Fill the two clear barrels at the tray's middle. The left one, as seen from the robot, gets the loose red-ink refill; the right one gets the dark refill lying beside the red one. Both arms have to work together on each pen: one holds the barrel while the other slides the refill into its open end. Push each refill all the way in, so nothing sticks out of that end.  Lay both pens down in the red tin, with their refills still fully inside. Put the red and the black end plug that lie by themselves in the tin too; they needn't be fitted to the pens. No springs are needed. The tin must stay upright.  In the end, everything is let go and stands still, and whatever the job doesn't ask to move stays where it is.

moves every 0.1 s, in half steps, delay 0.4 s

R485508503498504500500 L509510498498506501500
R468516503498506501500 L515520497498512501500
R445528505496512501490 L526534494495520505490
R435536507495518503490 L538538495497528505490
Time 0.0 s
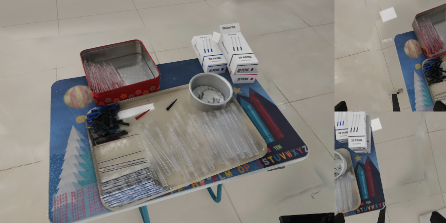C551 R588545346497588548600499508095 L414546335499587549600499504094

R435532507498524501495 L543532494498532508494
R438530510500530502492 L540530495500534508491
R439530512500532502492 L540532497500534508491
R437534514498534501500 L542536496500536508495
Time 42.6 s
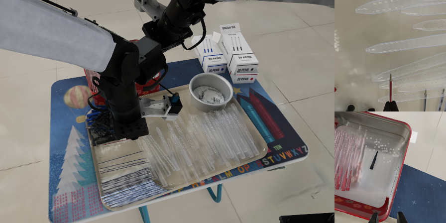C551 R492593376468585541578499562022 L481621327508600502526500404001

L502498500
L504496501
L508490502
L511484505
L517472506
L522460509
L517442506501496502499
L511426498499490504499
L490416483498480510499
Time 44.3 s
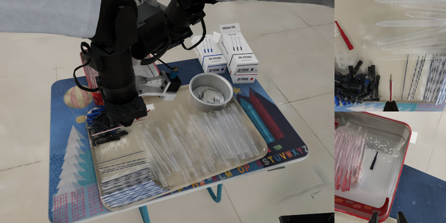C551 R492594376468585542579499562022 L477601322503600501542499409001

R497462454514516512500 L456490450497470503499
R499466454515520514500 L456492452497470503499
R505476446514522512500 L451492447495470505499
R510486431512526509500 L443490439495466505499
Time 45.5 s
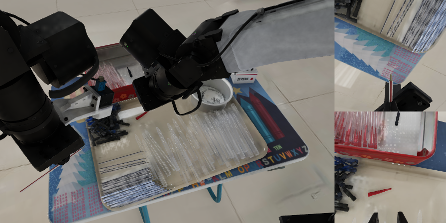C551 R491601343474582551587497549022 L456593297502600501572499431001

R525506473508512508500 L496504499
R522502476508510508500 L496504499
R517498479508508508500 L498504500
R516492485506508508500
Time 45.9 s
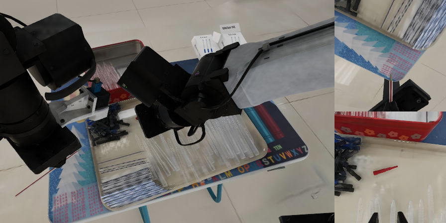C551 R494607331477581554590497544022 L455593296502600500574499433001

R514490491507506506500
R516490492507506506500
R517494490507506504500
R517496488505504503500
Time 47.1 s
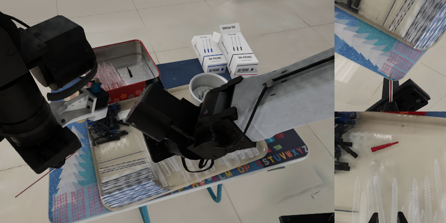C551 R497613325476580556591498541022 L454593296500600499575499434001

R508494500
R506500501
hold
hold
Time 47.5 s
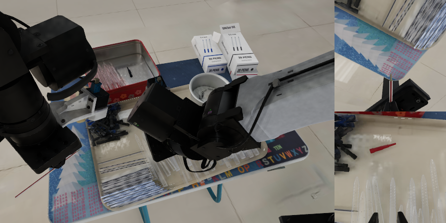C551 R498611325476578557592499540022 L454593296500600499575499434001

hold
R499512506
R497522514
R497534522
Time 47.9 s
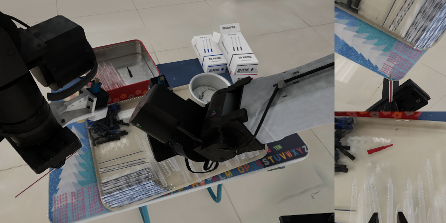C551 R499611325476578558592499539022 L454593296500600499575499434001

R496544524
R501552523498500493500
R501548515496498493500
R498540510497496495500
R496536507497496495500
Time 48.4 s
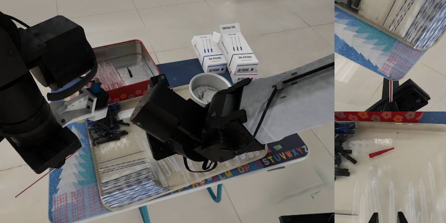C551 R498612327475576560593501538022 L454593296500600499575499434001

R499540506495496495500
R499540504495496495500
R501540504495496495500
R500540502495494495500
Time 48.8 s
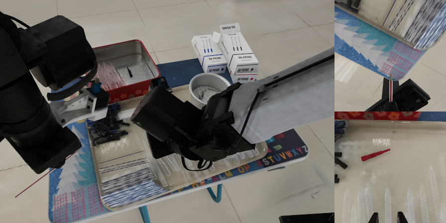C551 R497615329476576560593501537022 L454593296500600499575499434001

R500536502495494495500
R502532500495494495500
R502528499493496494500
R503526497494496492500
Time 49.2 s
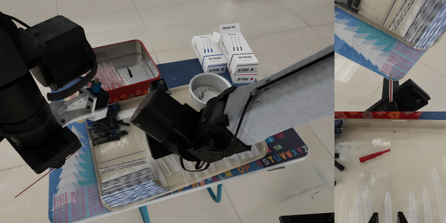C551 R497618330476576561593501536022 L454593296500600499575499434001

R503526497494496492500
R503526497494496492500
R500522498495496495500
R499512498497496497500
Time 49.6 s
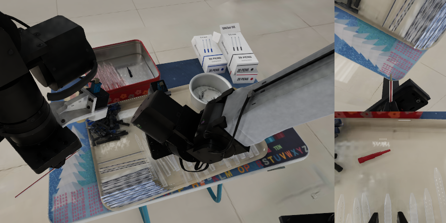C551 R497618330475575561593501537022 L454593296500600499575499434001

R499506498
R499506498
R500506498
R500506498
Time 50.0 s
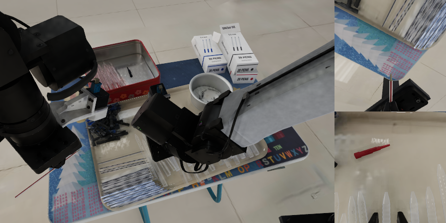C551 R497621330476577560593499538022 L454593296500600499575499434001

R500506498
R502506499
R502506499
R505506497
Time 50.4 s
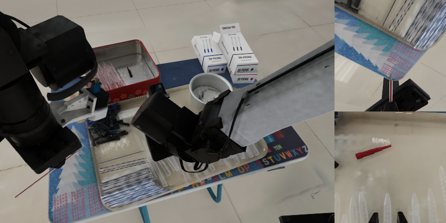C551 R497621330476577559592499538022 L454593296500600499575499434001

R505506497
R505504497
R505504497499500498478
R505506497499500498478
R509506498499502496492
R509504498499502496492
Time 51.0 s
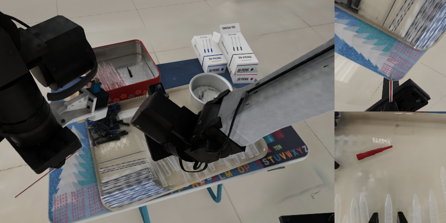C551 R497621331476577559592500539022 L454593296500600499575499434001

R509506498499502496492
R509504498
R508504500
R508504500
R506504499
R506504499
R506504499
R506504499
R506504499
R506504499
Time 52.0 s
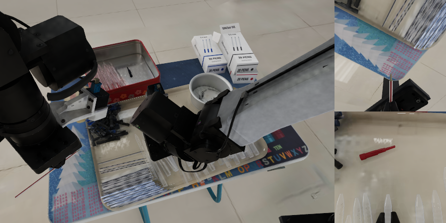C551 R496621330475577558592501539008 L454593296500600499575499434001

R506504499
R506504499
R506504499
R504504499
R504498499
R504494499
R502478499
R498462500
R495434503498502508492
R490408508496506518492
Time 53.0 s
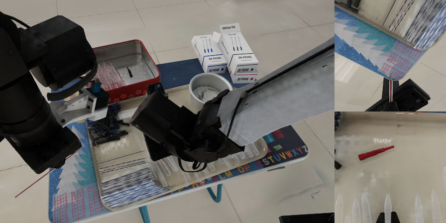C551 R496621330476577559592500538009 L454593296500600499575499434001

R482386522493512537492
R463364536494518558492
R446364547499522574492
R437374549501524581492
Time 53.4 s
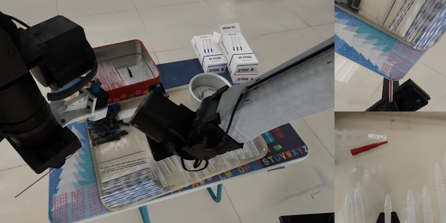C551 R500621330482580557592494538009 L454593296500600499575499434001

R435390550505524581492
R434396552507526584492
R436396553510526587492
R434390554512526589492
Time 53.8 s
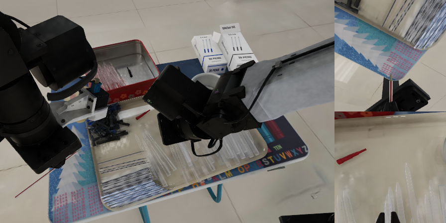C551 R504613333481583553596505527009 L454593296500600499575499434001

R431382557514526590492
R430376561515526592492
R433378550518518578492
R437380549521518577492
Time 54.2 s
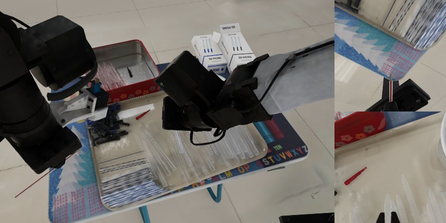C551 R504611338471579554595529508009 L454593296500600499575499434001

R438378551520518579492
R443380556525522584492
R447384559529524587492
R447392557532524588492 L510500511500498500499
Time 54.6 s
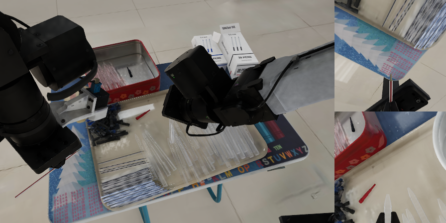C551 R502609342463573558587549494009 L454593296500600499575499434001

R449396560535526586492 L521500524500494500499
R455394561538526583492 L541500545500488500499
R456384562540526584492 L561492564505482497499
R460376554540522575492 L561488564508482494499
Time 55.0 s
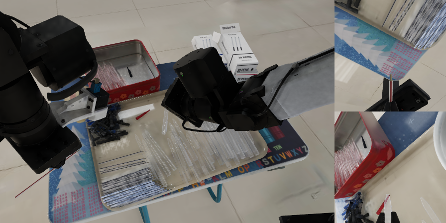C551 R500607346456563564574565486009 L454593296500600499575499434001

R465376551538522575492 L565490565510480492499
R470378548538522573492 L567490565508478494499
R473384543537520569492 L565492563507480496499
R476390540535520568492 L567492565505480495499
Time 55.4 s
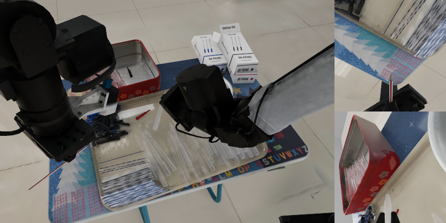C551 R498609351453548574555582481008 L460595303497600496580500439001

R477386538535520568492 L560492560505480495499
R477384536536518566492 L556490557505482495499
R476382531533512559492 L542492539505488495499
R473376526532510555492 L533492535505492497499
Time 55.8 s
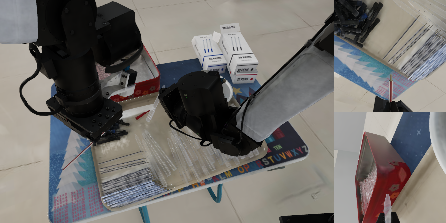C551 R497609356454536581539590482009 L468595311498600497585500447001

R474376523531506551492 L527492531503494497499
R474384521530506546492 L527492533503496497499
R475392517529504544492 L522492530
R476396515527504541492 L518492527502496499499
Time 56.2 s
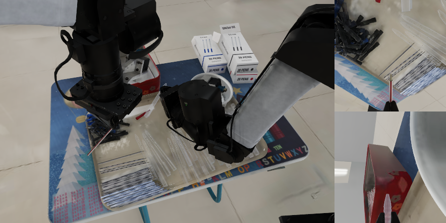C551 R497609359457528586528595483008 L474595318499600498588500453001

R474396512526502539492 L515492522
R475396510526500537492 L511494521
R475398508525500535492 L509494521
R475402508523498532492 L509492523
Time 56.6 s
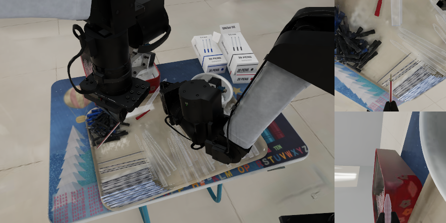C551 R497607360459522589520597485008 L478595322500600499589500454001

R478410507522498530492 L506492520
R485422505519498525492 L503492513
R491436502516498520492 L500494508
R494448501513498515492 L501494506
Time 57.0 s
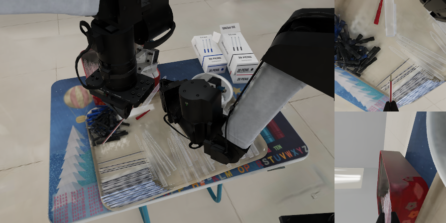C551 R496604361459517590515598488008 L479595325500600499589500455001

R496460499509500513492 L502494507
R498474500506500508492 L502494507
R498488500 L502494507
L501498504
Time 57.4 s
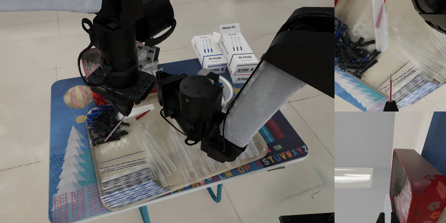C551 R494599362458510590509599493008 L479595326500600499589500455001

hold
hold
R502504500
R502504500
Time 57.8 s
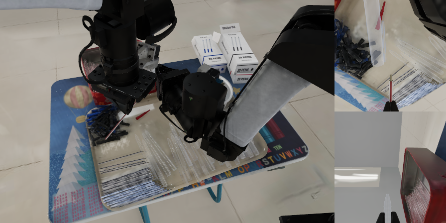C551 R494594362457505590503600496008 L480594326500600499589500455001

R502504500
R500504500
hold
R502504500
R500504500
L495500505500496500499
R500504500 L492500508500494498499
L489500512502492499499
L495500513
L503500513
L506500510
L506498508
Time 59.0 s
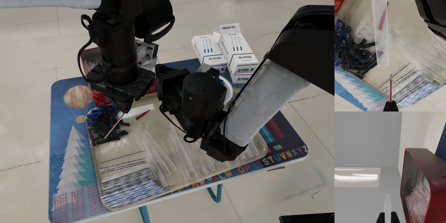C551 R494594362457505590504600496008 L479595327500600499590500457001

L503498505
L503496505
L503498505
L503498505
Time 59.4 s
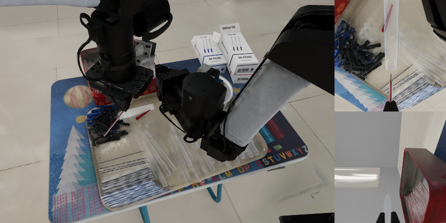C551 R494595362457505590504600496008 L478595328500600499591500458001

L503498505
L503498505
L501498502
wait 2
L503500505
L504500509500502500499
L507500512
L507502514
L504504507
L502502507
L501502504
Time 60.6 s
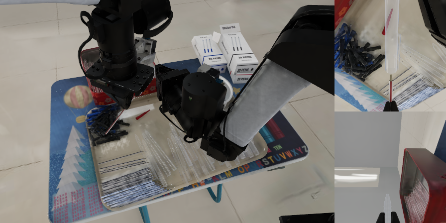C551 R494595362458505590504600496008 L479594330501600500591500459001

L501502504
hold
hold
hold
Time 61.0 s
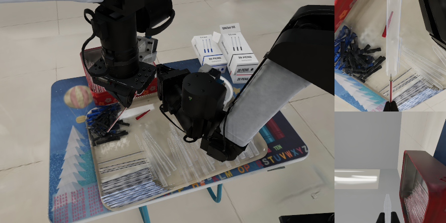C551 R495595362459505591504600496008 L479594331500600500591500459001

hold
hold
hold
hold
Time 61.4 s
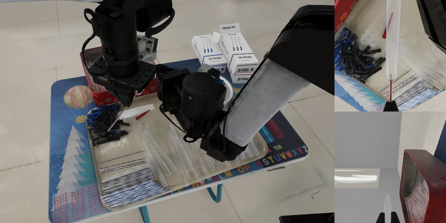C551 R494595362458505591504600496009 L480594331500600500591500459001

hold
L503500505
L507500512
L508500516
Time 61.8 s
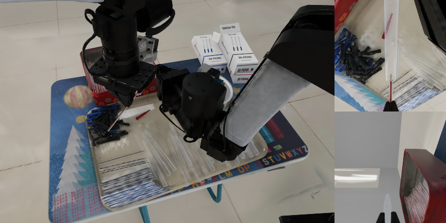C551 R494595362458505591504600496009 L480594331500600500591500458001

L508502516
L507502514
L505500512
L504500509
L504500509
